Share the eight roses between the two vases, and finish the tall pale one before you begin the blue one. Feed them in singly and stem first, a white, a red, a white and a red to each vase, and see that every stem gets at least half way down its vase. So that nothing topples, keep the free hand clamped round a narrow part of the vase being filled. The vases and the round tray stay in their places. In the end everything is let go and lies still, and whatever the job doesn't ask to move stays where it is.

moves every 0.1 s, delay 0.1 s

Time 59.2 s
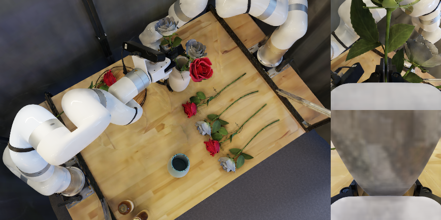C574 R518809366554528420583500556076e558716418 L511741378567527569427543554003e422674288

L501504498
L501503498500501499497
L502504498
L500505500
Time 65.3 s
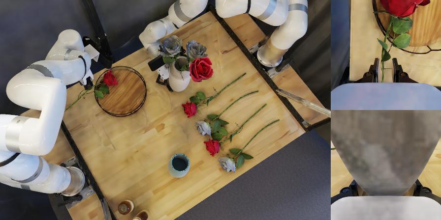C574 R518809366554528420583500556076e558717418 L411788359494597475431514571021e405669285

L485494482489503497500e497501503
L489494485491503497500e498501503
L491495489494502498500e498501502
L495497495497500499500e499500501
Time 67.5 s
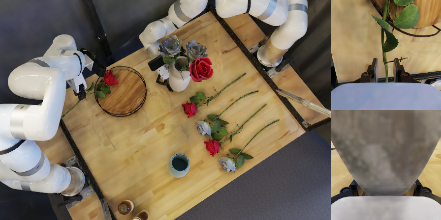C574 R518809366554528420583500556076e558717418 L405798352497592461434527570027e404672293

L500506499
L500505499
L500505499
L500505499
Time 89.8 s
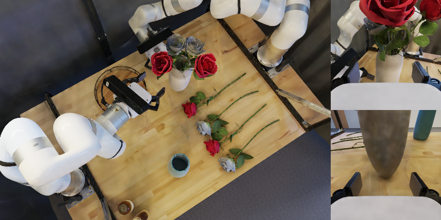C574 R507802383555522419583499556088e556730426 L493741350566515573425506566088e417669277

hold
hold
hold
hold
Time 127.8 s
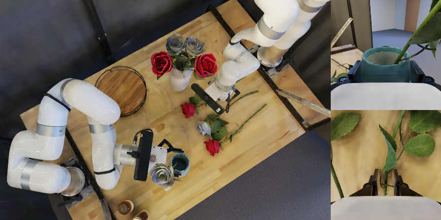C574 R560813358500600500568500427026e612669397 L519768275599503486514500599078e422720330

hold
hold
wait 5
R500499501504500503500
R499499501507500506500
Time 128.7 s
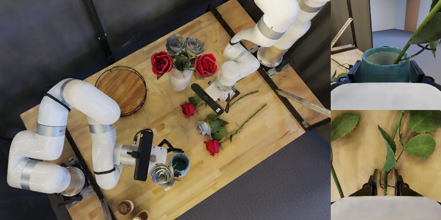C574 R561813358498600503567503426027e612669396 L519768275599503486514500599078e422720330

R497497500510500510500
R496497501513502512500
R496496499514501512500
R496496499514500512500
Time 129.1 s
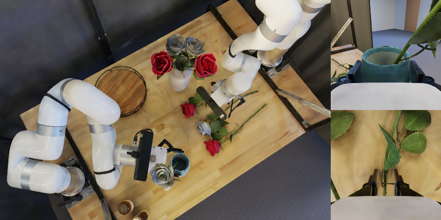C574 R560812359483596521563528427027e612670394 L519768275599503486514500599078e422720330

R497497497511499510500
R499498497509499508500
R500499498504500504500
R501500497
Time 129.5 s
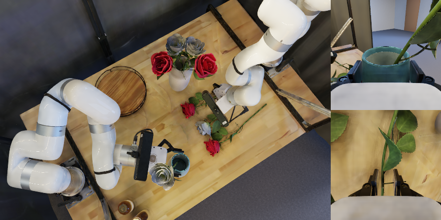C574 R559811358472590533559544432027e613670390 L519768275599503486514500599078e422720330

hold
hold
hold
R500500500500500500473
R500500500500500500473
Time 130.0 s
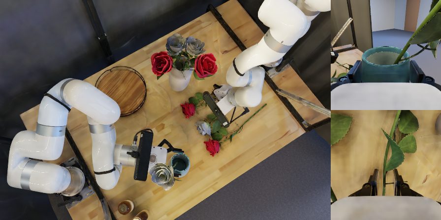C574 R559811358472590533559544432019e613670390 L519768275599503486514500599078e422720330

R500500500500500500482
R500500500500500500483
R500500500500500500483
R500500500500500500483
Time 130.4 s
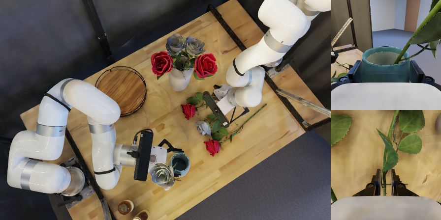C574 R559811358472590533559543432018e613670390 L519768275599503486514500599078e422720330

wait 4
R500494500
R500488500
R500485499
R500485499
R500490499
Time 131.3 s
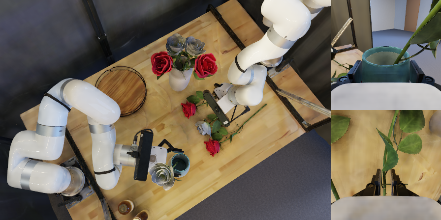C574 R559806359472590533559544432018e615669394 L519768275599503486514500599078e422720330

R500490498
R500487499
R499485498
R500485498
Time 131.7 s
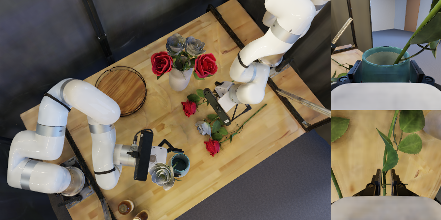C574 R559801359472590533559544432018e618668398 L519768275599503486514500599078e422720330

R500490498
R500495498
hold
hold
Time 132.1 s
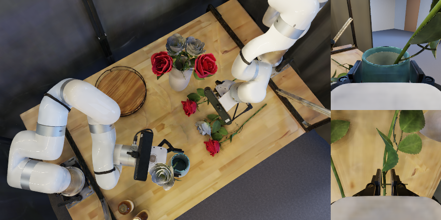C574 R559798358472590533559543432018e619667400 L519768275599503486514500599078e422720330

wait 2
R497498494498501501490e500500499
R490493477491502503490e500500500
R480485454482504505490e499500500
R471472437475506507490e499500500
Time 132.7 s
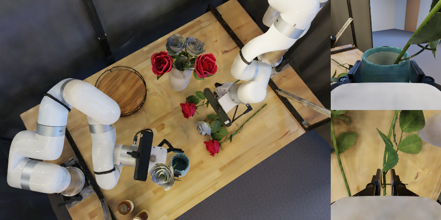C574 R555796348469593521555536424018e619667400 L519768275599503486514500599078e422720330

R463457425469508508490e499500500
R458442419464508509490e499500500
R456427420462508510490e499500500
R458416427462507509490e500500500
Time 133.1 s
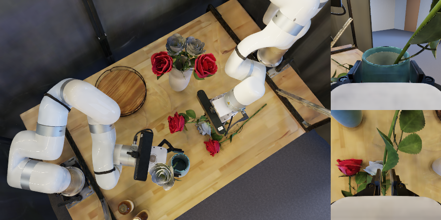C574 R539773315458588478542498409018e619667400 L519768275599503486514500599078e422720330

R462409437464505509490e500500500
R468410450467504508490e500500500
R476419463472502507490e500500500
R484437476479501505490e500500500
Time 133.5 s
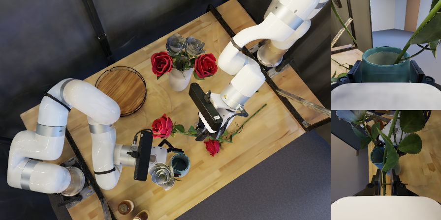C574 R526736292447562443539458418018e618667401 L519768275599503486514500599078e422720330

R491462487488501503490e500500499
R497486495496500501490e500500499
R500497499
hold
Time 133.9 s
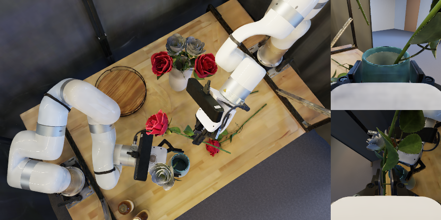C574 R524727289445555437540451423018e618667401 L519768275599503486514500599078e422720330

hold
hold
hold
R499499499e499500499
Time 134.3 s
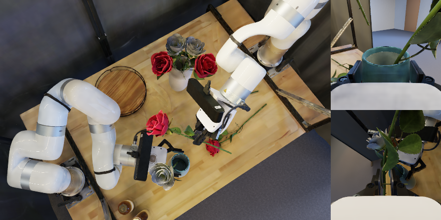C574 R524727289445555437540451423018e618667401 L519768275599503486514500599078e422720330

R500497494499498501490e498501497
R502494489497496503490e496501495
R503493485497494505490e495501493
R502490482497493507490e494502491
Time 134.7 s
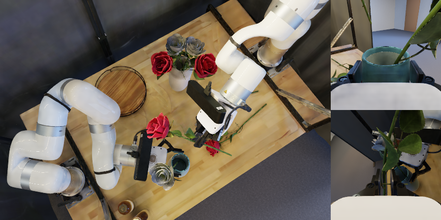C574 R524724285446550432547451427018e617668399 L519768275599503486514500599078e422720330

R502487480495493508490e494502489
R500485480495494510490e494503488
R497486482495495511490e494504486
R496486484495496513490e492504486
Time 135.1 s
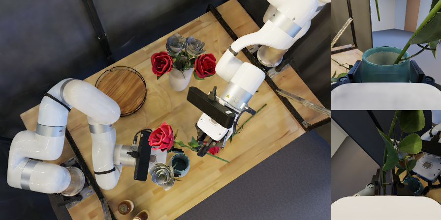C574 R525717276448536423561454436018e615669394 L519768275599503486514500599078e422720330

R492485488496498515490e492505485
R496486488497499516490e493505484
R494487492497501517490e494506483
R493489496498504517490e495506482
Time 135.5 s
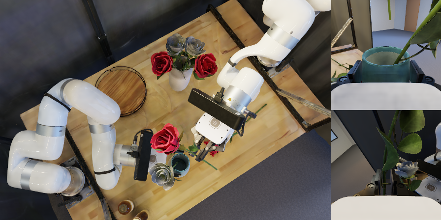C574 R521709273441517421572467439018e612671388 L519768275599503486514500599078e422720330

R491492501500506517490e497507483
R492493504501507516490e498507483
R491496508503509515490e498506484
R492498510504509514490e498506486
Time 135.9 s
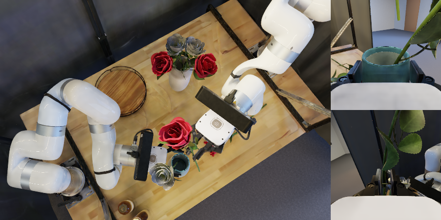C574 R517705276430502429570487430018e611674381 L519768275599503486514500599078e422720330

R496499509503509513490e499506487
R497501510504509511490e500506488
R498502508504507508490e501504491
R499500506503505505490e501503494
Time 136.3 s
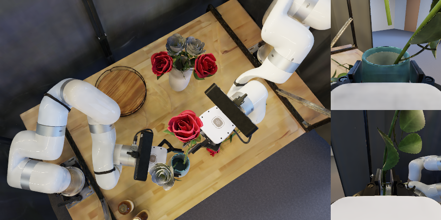C574 R516704280423494437563501422018e611676377 L519768275599503486514500599078e422720330

R498501504502503503490e500502496
Re500501498
hold
hold
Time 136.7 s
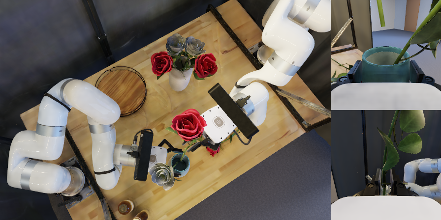C574 R515704281421492440560505420018e611676375 L519768275599503486514500599078e422720330

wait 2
R498506501
R496512500500500499490
R495516500
R496515500501500499490
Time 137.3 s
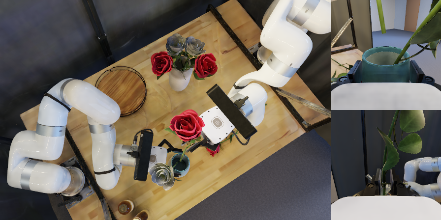C574 R514708281421493439560504420017e610677374 L519768275599503486514500599078e422720330

R497510500
R496509500500500498490
R494511500499500496490
R492514500500500496490
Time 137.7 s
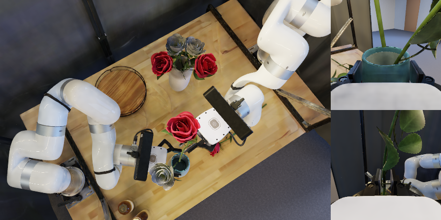C574 R512712281421495439560502420017e608678373 L519768275599503486514500599078e422720330

R493513500500500496490
R493514500500500496490
R493513499500499496490
R492514499500499496490
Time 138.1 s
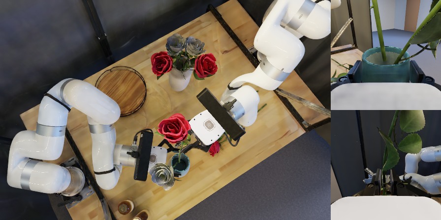C574 R510717281421499439561499421017e607679372 L519768275599503486514500599078e422720330

R495508501
R497509500500500498490
R496511499500500496490
R494514499500499495490
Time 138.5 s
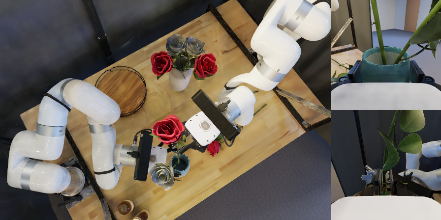C574 R507722281421503439561496421017e605681371 L519768275599503486514500599078e422720330

R494513499499499496490
R494515500500500496490
R495515499500500495490
R495513499499499495490
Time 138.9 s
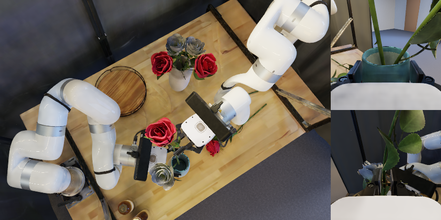C574 R505728280422508438561491422017e603682370 L519768275599503486514500599078e422720330

R496509499
R498510500500500498490
R500513498500500497490
R499515498500500496490
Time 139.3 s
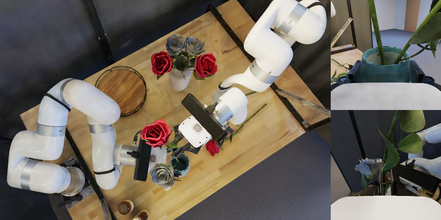C574 R504732280423511437561488422017e602683370 L519768275599503486514500599078e422720330

R499516499500499496490
R499515499500499497490
R498516499500500497490
R499516498500500496490
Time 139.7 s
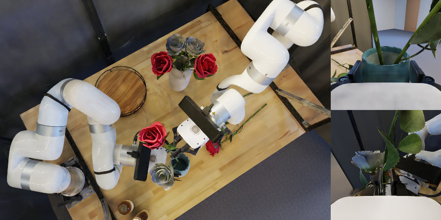C574 R503738279424514437561484423017e600684369 L519768275599503486514500599078e422720330

R500510499
R501509499
R502513499500499498490
R502516499
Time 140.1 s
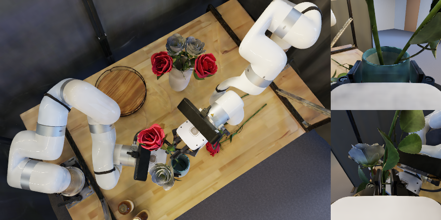C574 R504743279425517436561482423017e599686367 L519768275599503486514500599078e422720330

R501514500
R502513498500500498490
R502512498
R501510499
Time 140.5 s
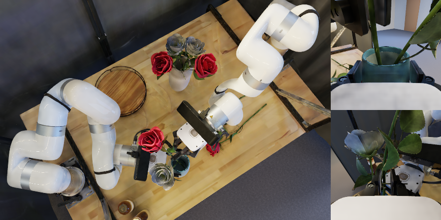C574 R504747278425518436561481423017e597688366 L519768275599503486514500599078e422720330

R501510500500500499490
R501509499
R501506499500500499490
R501507500
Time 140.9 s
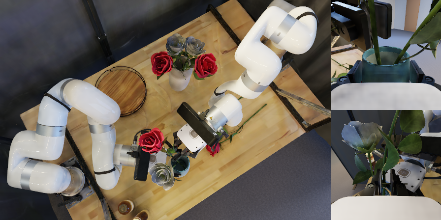C574 R505751278425519436561480423017e596689365 L519768275599503486514500599078e422720330

R501506500
R501506500
R502505499
R501504500500500499490
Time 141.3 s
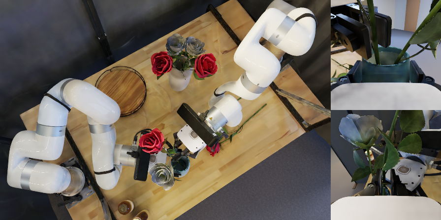C574 R505753278425519436561480423017e596690364 L519768275599503486514500599078e422720330

R501505500
R501504500
R501504499
R501503499
